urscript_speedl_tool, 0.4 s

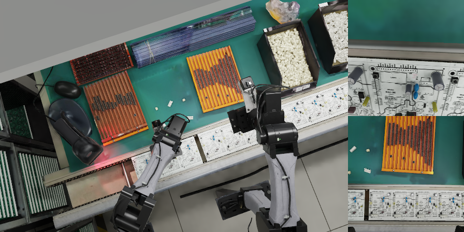R 214 1021 213, -14 89 44, 94 -2 34, 92. L -35 1295 100, -6 100 -8, 94 8 34, 5. Camera 1337, 0 98 19, 100 0 0

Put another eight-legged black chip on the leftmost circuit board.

speedl(in_tool([0.000, 0.000, 0.000, 0.00, 0.00, 0.00]), a=5) # right
rq_move(0) # right
speedl(in_tool([-0.026, 0.017, 0.041, 0.01, 0.01, 0.02]), a=5) # left
rq_move(254) # left
